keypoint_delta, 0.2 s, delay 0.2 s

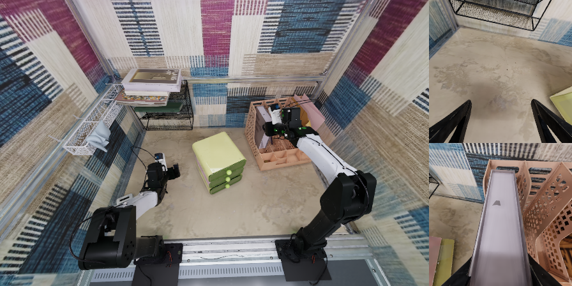R 277 563 570, -19 59 78, 97 1 23, 46. L -262 720 418, -3 52 85, 99 -13 11, 94. Camera 805, -1 78 63, 100 1 0

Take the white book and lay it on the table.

R503427459515495510502494502 L509466500507471508516507503
